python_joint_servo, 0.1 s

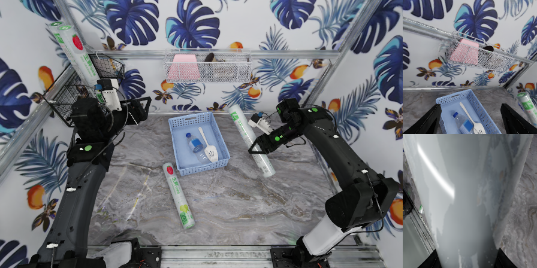R joints 10 100 101 -78 -34 -25, 342 -151 228, 8 59 -80, 64 -65 -41, 48. L joints 6 72 74 -9 29 -20, 407 266 411, 91 -39 -11, -32 -86 40, 75. Camera -56 61 808, 63 0 -78, 0 -100 0
right.servo_j([0.179, 1.753, 1.763, -1.355, -0.591, -0.435])
right.gripper.move(0.048)
left.servo_j([0.107, 1.254, 1.294, -0.149, 0.510, -0.350])
left.gripper.move(0.075)

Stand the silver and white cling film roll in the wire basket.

right.servo_j([0.248, 1.777, 1.832, -1.257, -0.722, -0.398])
right.gripper.move(0.006)
left.servo_j([0.091, 1.244, 1.241, -0.077, 0.631, -0.396])
left.gripper.move(0.076)
